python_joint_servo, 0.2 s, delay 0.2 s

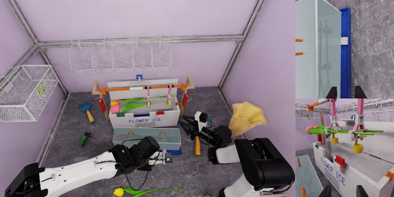R joints 0 95 21 82 -52 6, 344 -177 187, 62 78 9, 78 -62 0, 35. L joints -61 86 59 -30 -11 41, 205 -15 124, 41 -39 -82, -88 6 -47, 26. Camera -62 11 809, 67 -3 -74, -5 -100 -1
right.servo_j([-0.001, 1.657, 0.364, 1.436, -0.901, 0.109])
right.gripper.move(0.035)
left.servo_j([-1.071, 1.494, 1.032, -0.517, -0.189, 0.712])
left.gripper.move(0.026)

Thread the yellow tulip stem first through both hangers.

right.gripper.move(0.036)
left.servo_j([-1.146, 1.479, 1.023, -0.750, -0.054, 0.514])
